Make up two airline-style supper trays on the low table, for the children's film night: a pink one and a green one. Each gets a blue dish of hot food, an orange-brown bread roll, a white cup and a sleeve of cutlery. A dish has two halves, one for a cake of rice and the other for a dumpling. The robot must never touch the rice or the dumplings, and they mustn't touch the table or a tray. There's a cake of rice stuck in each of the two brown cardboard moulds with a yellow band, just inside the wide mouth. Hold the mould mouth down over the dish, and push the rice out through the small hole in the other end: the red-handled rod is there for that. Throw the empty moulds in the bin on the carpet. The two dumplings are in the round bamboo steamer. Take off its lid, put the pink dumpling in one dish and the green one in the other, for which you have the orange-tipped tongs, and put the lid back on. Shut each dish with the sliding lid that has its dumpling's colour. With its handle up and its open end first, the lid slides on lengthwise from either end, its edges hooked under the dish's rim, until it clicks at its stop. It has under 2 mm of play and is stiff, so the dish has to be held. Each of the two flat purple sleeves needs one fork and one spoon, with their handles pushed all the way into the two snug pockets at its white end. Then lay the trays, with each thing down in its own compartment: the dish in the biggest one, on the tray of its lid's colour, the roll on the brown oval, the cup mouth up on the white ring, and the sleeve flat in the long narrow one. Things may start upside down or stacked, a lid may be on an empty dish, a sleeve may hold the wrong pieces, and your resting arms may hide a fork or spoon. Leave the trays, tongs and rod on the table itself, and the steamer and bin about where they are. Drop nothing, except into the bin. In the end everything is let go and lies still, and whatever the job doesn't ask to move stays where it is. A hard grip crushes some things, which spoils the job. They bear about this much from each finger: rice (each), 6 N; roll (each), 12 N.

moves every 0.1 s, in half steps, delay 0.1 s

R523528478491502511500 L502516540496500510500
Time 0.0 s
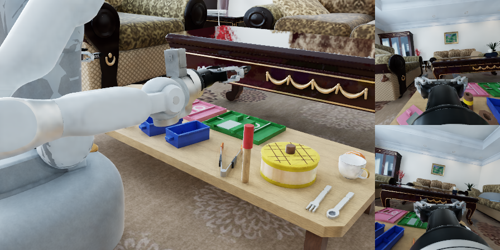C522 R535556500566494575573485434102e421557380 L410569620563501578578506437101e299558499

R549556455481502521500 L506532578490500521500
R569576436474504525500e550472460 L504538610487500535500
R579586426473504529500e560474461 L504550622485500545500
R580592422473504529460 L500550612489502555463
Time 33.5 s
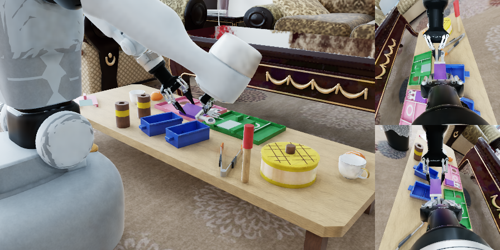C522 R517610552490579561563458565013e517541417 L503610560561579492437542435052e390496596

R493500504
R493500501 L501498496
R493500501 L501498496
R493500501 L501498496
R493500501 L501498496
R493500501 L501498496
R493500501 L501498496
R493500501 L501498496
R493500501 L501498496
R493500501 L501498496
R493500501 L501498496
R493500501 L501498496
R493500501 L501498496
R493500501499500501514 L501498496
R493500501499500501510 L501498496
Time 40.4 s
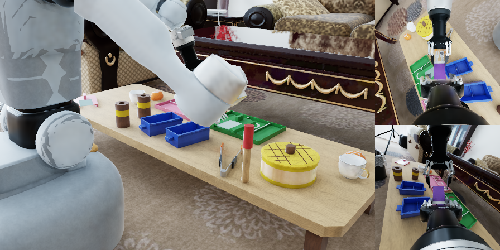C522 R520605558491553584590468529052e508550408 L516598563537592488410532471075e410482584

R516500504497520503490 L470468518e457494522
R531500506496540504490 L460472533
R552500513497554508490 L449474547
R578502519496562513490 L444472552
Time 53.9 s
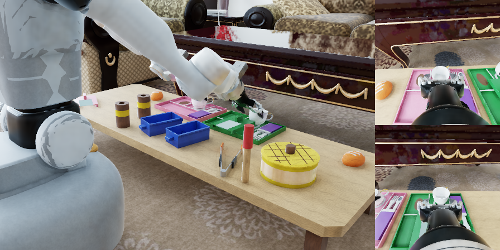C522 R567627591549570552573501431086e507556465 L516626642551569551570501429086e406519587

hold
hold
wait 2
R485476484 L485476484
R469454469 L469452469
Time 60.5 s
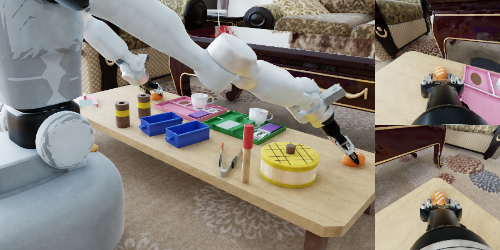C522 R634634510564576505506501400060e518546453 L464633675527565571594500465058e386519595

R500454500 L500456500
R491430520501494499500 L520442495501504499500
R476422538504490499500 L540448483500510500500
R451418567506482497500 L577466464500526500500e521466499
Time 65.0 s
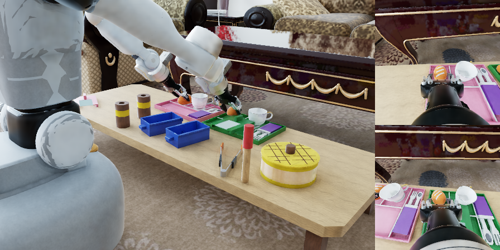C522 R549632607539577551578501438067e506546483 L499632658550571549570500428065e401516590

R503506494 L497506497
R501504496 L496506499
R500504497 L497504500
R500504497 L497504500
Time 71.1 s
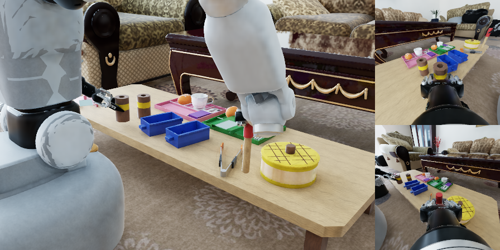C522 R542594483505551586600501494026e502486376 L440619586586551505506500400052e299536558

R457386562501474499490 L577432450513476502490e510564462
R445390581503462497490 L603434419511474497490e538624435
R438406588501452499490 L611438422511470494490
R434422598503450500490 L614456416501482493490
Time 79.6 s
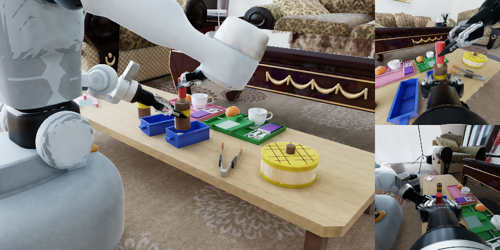C522 R494584549450552569582502558026e519532409 L499610547585548523526500404052e345581544

R489378506507496499490 L490522504501498507490e503492520
R490376507507496501490 L490522501500498506490e503490525
R490372507507496501490e507484501 L490524498
R493370507506496500490e508482506 L494514494
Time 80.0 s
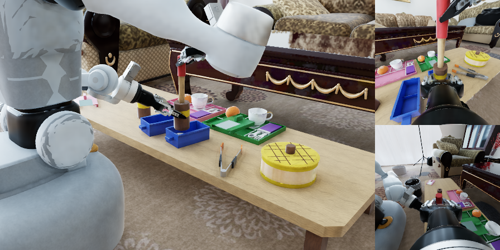C522 R493565549448552568581503559027e521527408 L498612549583549525528502404052e345580546

R500386508509500497490 L499506490
R504402510509500497490 L499504490
R503442506 L492476494494498500490e497490520
R503466509506500497490 L484444501490496498490e491488523
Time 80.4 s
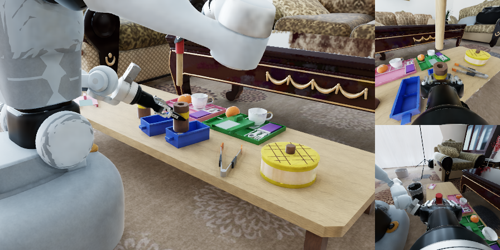C522 R492547549448551568580502560026e522524409 L497613549582551525529501404052e344579547

R500482506 L446432519479488490490
R500482506e506478497 L403444536469478485490
R503482506e506476497 L374470542469478491490
R504484504 L371472542472482491490
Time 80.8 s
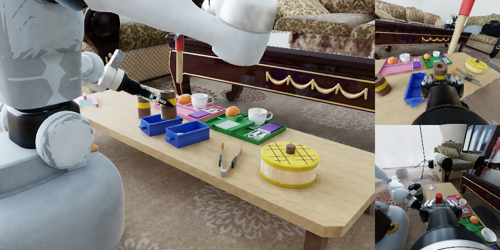C522 R492546550448551568580502560026e523522409 L483603553583550525538482409052e330573548

R501490504 L368478545477486491490
R500492503 L365482545482488493490
R500494503 L365488545483488497490
Re504480496 L367490544484490498490
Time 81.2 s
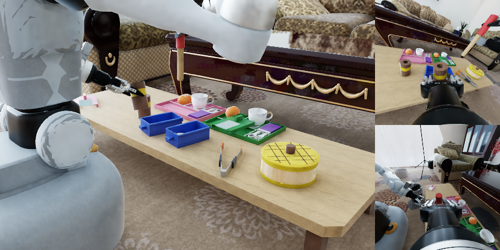C522 R492544550448550569580501560026e523521409 L456598563584548526546464418052e305549551

Re504478496 L367494541486492497490
L364500541487492498490e460300522
L364506535486494500490e414410369
L341500558486488497490e391444288
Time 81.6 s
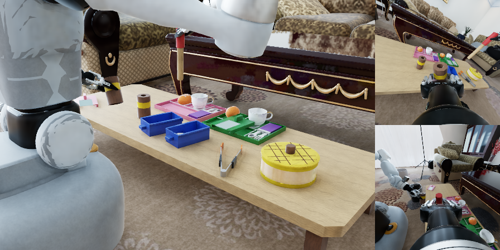C522 R492544550448550569580500560026e523519409 L434596569584548524548454425052e293512558

L311502581487484501490e412430284
L315506583489484503490e452430334
Re503482497 L345502567492486500490
Re503482497 L358504558490488498490
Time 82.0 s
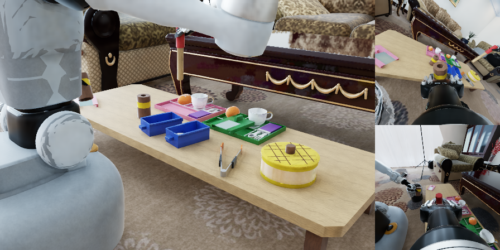C522 R492544550448550569580501560026e523518409 L403595581584548525551446433052e279502525

L358510555490490498490
L358512558490490498490
L356514556490490498490e499506465
L358514555492490500490e499516473
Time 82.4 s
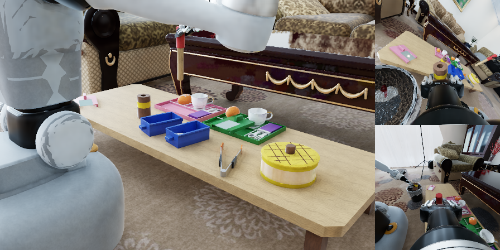C522 R492544550448550569580500560026e524516408 L375596590584548525553439441052e278497515

L361514558493490499490
L366516555492490497490
Re503484497 L389522547492490500490
Re503482497 L410524537492492500490
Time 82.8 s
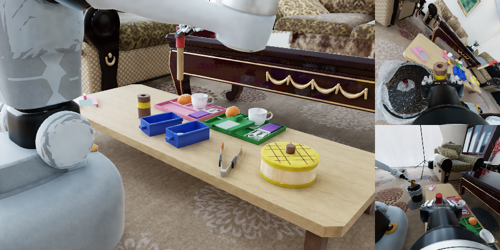C522 R492544550448550569580501560026e524516408 L349599600584548527554434448052e278499514

L455514519496496499490e500520511
L481508510e500514497
hold
hold
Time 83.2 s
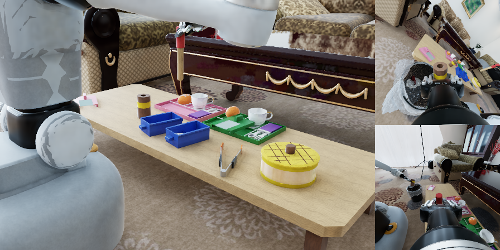C522 R492544550448550569580500560026e524514408 L341601603583548528555433451052e278502516

hold
hold
hold
hold
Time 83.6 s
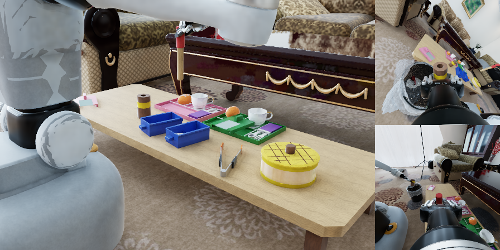C522 R492544550448550569580500560026e524514408 L341601603583548528555433451052e278502516

L500498500500500500534
L500498500500500500534
L500500500500500500529
L500500500500500500511
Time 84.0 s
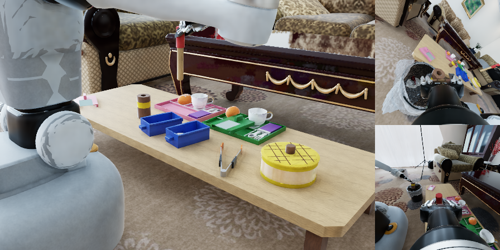C522 R492544550448550569580500560026e524514408 L341601603583548528555433451078e278502516

hold
hold
hold
hold
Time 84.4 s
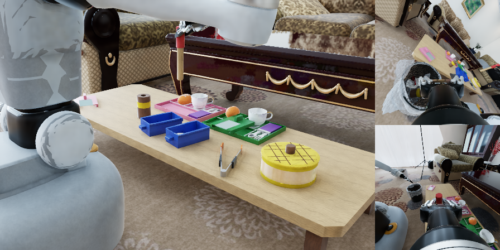C522 R492544550448550569580500560026e524514408 L341601603583548528555433451084e278502516

hold
hold
L537500500508502503500
L576500501517506506500
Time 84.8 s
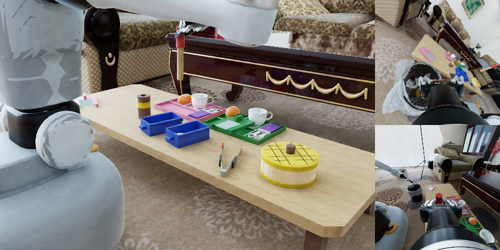C522 R492544550448550569580500560026e524514408 L341601603583548529556434450084e278502516

L617496497532512507500
L633498499547516510500
L640498495548516512494
L640498497548516512494
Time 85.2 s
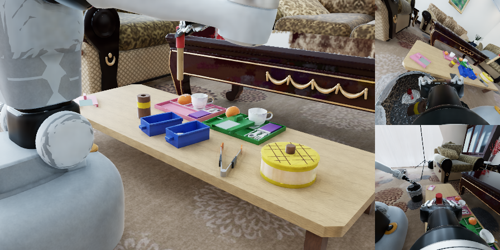C522 R492544550448550569580500560026e524514408 L362602605581547535557455431083e278506515

L643500495542514509495
L642502493535512507500e509554541
L639506493530512507500e515558555
L639504496525510506500
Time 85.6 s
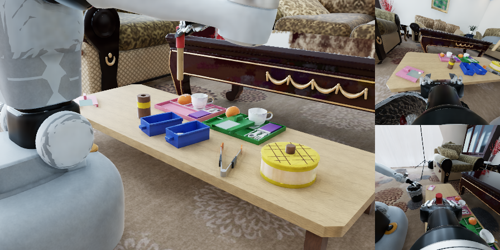C522 R492544550448550569580500560026e524514408 L389604605580543542553484417078e280515522

L637510497520508503500
L637514495514508503500
L633522496510506502500
L633522496508506500500
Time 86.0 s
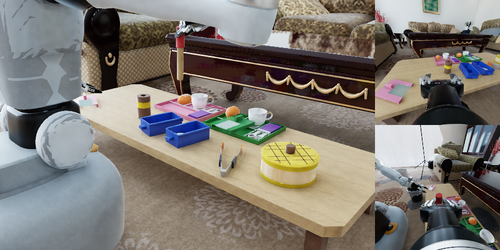C522 R492544550448550569580500560026e524514408 L416607606580540545550497413078e287528538

L622536499
L617538503
L590544504
L568544504
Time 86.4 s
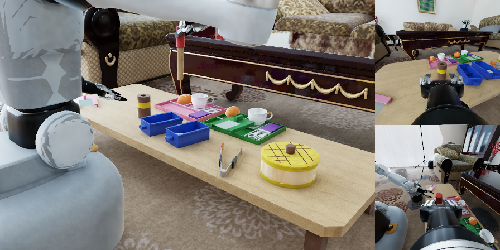C522 R492544550448550569580500560026e524514408 L440614605581540544548500412078e299548544

L533530502
L510510502
L501500504
hold
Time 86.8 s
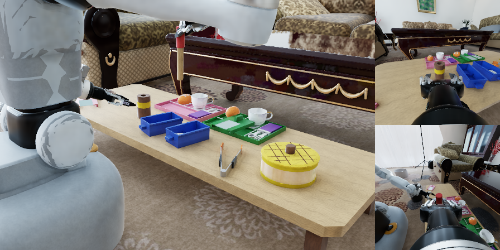C522 R492544550448550569580500560026e524514408 L446619605581539544548499412078e305557544

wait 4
L518508510
L534518520
L541518525
L536520523501498501500
L534516520
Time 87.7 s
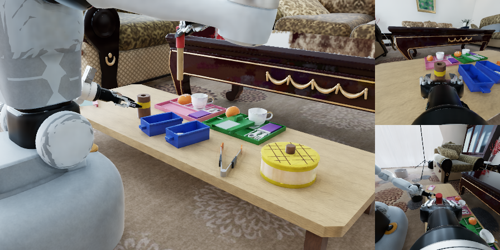C522 R492544550448550569580500560026e524514408 L452622609581539544548500412078e311562545

L531516520
L521510516
L511508509
Re501488499 L506504503500500500460
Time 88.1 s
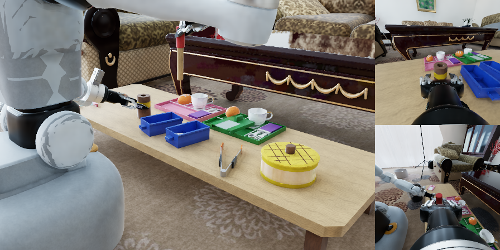C522 R492544550448550569580500560026e524514408 L458625612580539545549500413078e317566545

Re501488499 L501502501500500500460
L500500500500500500460
L500500500500500500460
L500500500500500500460
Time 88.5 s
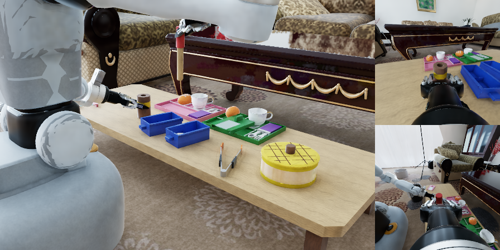C522 R492544550448550569580501560026e524513408 L458625612580539545548500413052e317567546

L500500500500500500460
L500478500
L500458500
L506434497
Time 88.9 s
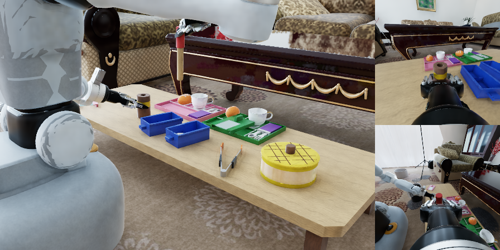C522 R492544550448550569580500560026e524513408 L458623612580540545548500413052e317566546

L510428490
R488508528500494500490 L533420465501488501490
R477516556500488500490 L552418444501476507490
R465524582500476503490 L583424410494482500490
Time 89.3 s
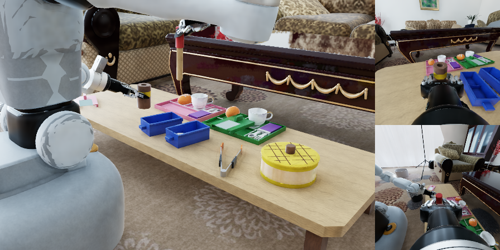C522 R491545554446550568578500562026e526514414 L460612609574544551555503417052e318567544

R466526594499466501490 L592440408492486494490
R471526599500468500490 L587472409497482491490
R478524597500472500490 L584488412504480487490
R482524579499480501490 L566520424504484493490e576536449
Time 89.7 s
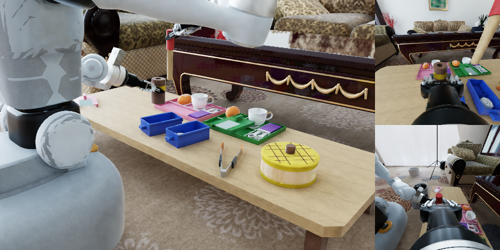C522 R482550572432550553562500579026e529519440 L477603592567542561567500426052e336581533

R486518566499490501490 L549534444503488497490e558522471
R497512534 L526522472
R500504511 L510508487
L500496506
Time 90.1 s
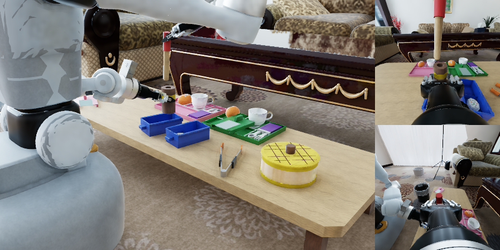C522 R479553582427549548556501583026e528520456 L485607582564540566572500430052e346586525

L501494504
L500494503
L500496503
hold
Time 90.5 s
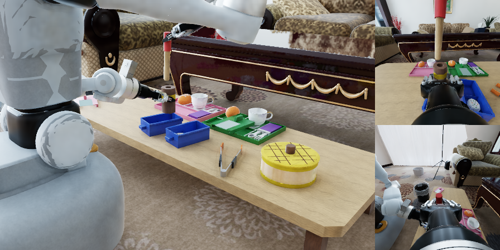C522 R480553582428549548556501583026e528520456 L485607583564539566572500431052e346586526

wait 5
R500514500499500499490 L499514499
R500526500496500496490 L497528497497500500490
R500534500496500496490 L497540494
R500534500496500496490 L497540494
R501536501496500496490 L497528494e497496514
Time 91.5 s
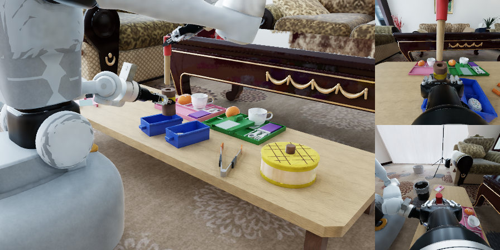C522 R479557582429552547556502583026e528521457 L485610583564539566572499431052e346586525

R500534500496500496490 L497516494e497496517
R500520500 L500504497
R500508500
L500504497
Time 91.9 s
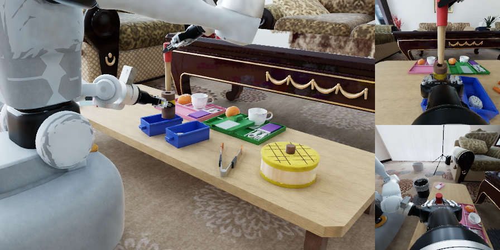C522 R480563582430555545556502583026e528521458 L484613583564540566572499431052e346586527

L500504497
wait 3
R500508503499498501490
R499514504
R500518503
R501516501
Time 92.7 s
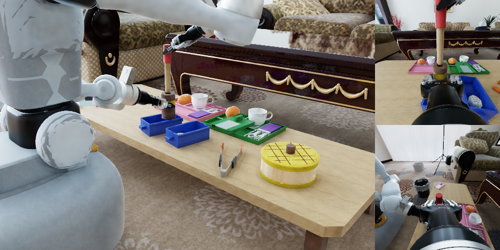C522 R479564583429555545555503584026e527522459 L485613583564540566572499431052e346586528

R500514500
R500512500
R501514499
R500512500
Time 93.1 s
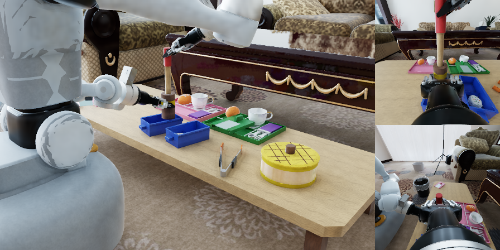C522 R480567583429555545555503584026e527523459 L484613583564540566572499431052e346586528

R500508500
hold
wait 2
R500520500
R500538500
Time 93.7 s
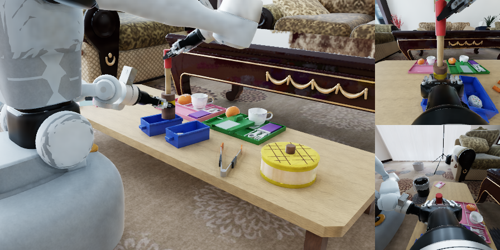C522 R480568583429555545555503583026e527524459 L484613583564540566572499431052e346586528

R501550499
R501548499
R500542500
R500536500
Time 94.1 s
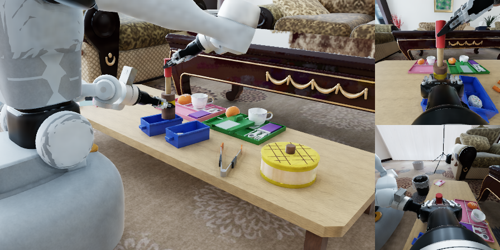C522 R480578583429555545555503584026e525527460 L484613583564540566572499431052e346586528

R500532500
R501532499
R501532499
R503538497 L503494500
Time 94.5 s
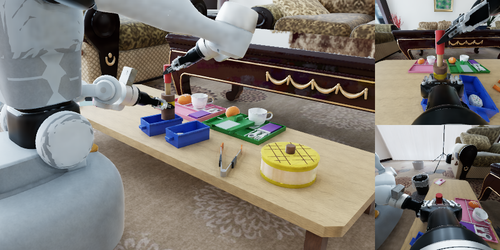C522 R479583583429554545555502584026e524530461 L484614583563541566572500431052e345586528

R503544497 L503490500
R504552496494500497490 L506486500
R503536494 L504492499
R501514496e496512499
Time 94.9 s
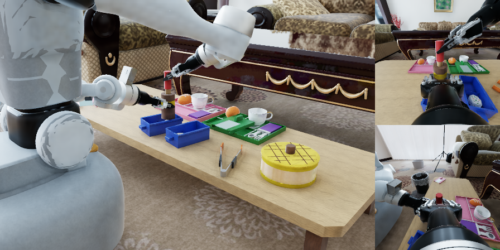C522 R479589583429555544554503584026e523532462 L484613582564540566572499431052e345586527

R501510496e496512496
R503508497
R501506496
R501506496
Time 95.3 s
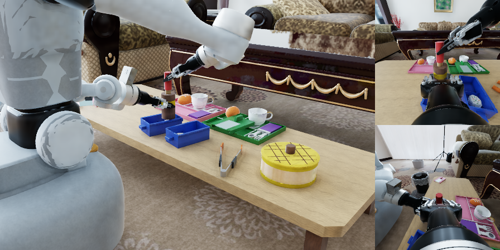C522 R479590583429555544554503584026e523533462 L485613582564540566572499431052e346586527

R500506497
R500506497
R500504497
R500504497
R500504497
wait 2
R500468497
R501432499
R497398503 L497500506
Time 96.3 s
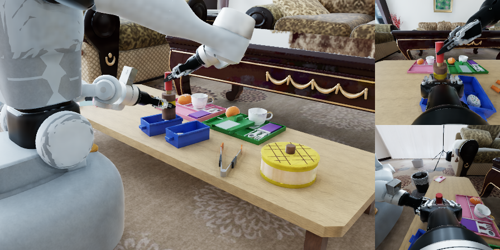C522 R480588582430557544555504583026e523532461 L485612582565539565572499430052e346586527

R493382504 L491514506
R491378506506498503490 L490520504
R493380504 L493516501e497496514
R491376503504496501490 L494514500e497496517
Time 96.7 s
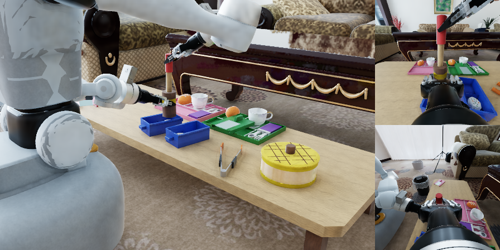C522 R480570582430557543556505583027e526525460 L485612583564539566572499431052e346586528

R493372504506498500490e510464504 L500506497
R500384511507500499490e507468504 L503502492
R500402508507500501490 L503500492
R523438475507498496490 L499472496497500500490
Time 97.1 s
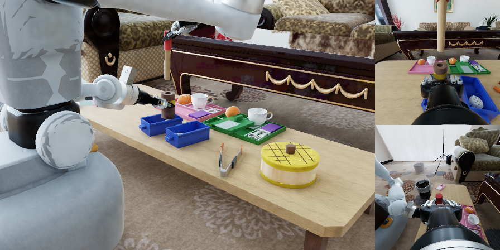C522 R480550582430557543555505583026e528518459 L484613583564540566572500431052e345585529

R549468441506498489490 L493442499496500499490
R573486415507500485490 L452432508483498488490
R573488403509498483490 L409444513471496481490
R576492398507498479490 L377460520470494484490
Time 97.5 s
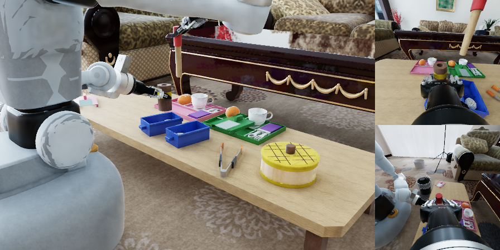C522 R491547568434562543554499584026e530514447 L478605583565544562572490432052e339583529

R575492399507498476490 L370462521476494487490
R576494400509496475490 L364472521480496491490
R576500400509496472490 L364476521483496491490
R576504400506496466490e481464404 L361482521485496493490
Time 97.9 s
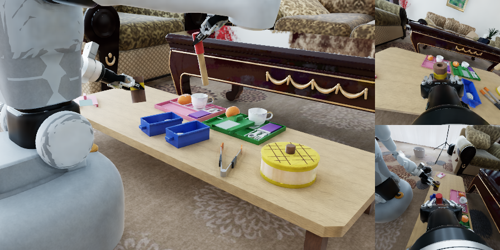C522 R508550545446571544552488584026e530509426 L452599587568548556572471438052e312569527

R576506400506494463490e476464406 L361488521484496496490
R575510402506490458490 L361490521486496497490
R575514402503490455490 L361492521489496497490
R569516405501486452490 L358496521489496497490
